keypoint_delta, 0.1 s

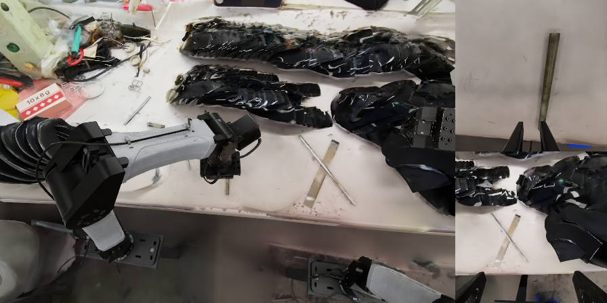R 378 420 227, 5 88 48, 99 0 -11, 95. L -26 684 233, 1 100 -1, 100 0 3, 19. Camera 733, -1 91 41, 100 1 0

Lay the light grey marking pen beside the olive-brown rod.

R500500500495500500504500500 L457490522504500508495500497
